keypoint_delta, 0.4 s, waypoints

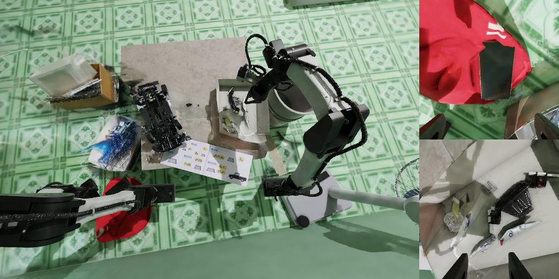R 178 609 312, -42 90 -11, 43 31 85, 41. L -521 778 -114, -6 99 -16, -68 8 73, 90. Camera 962, 1 98 20, 100 -1 0

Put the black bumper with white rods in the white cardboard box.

done
